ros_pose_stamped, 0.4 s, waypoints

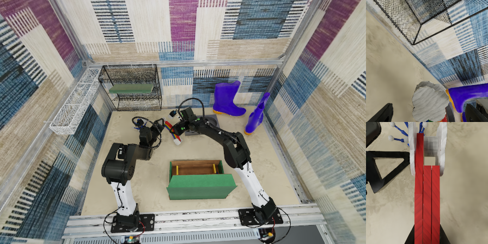R 482 118 80, 25 72 -64, 77 -55 -32, 17. L 509 197 121, 94 -29 -17, -1 -52 85, 82. Camera -104 67 878, 63 -2 -77, -4 -100 -1
right_pose: {position: {x: 0.4822, y: 0.1178, z: 0.0797}, orientation: {x: -0.834, y: -0.354, z: -0.284, w: 0.313}}
right_gripper: {position: 0.0172}
left_pose: {position: {x: 0.5086, y: 0.1968, z: 0.1208}, orientation: {x: 0.712, y: 0.279, z: 0.504, w: 0.401}}
left_gripper: {position: 0.0818}

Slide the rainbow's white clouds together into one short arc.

right_gripper: {position: 0.0004}
left_pose: {position: {x: 0.5415, y: 0.1863, z: 0.1128}, orientation: {x: 0.719, y: 0.288, z: 0.480, w: 0.411}}
left_gripper: {position: 0.0828}
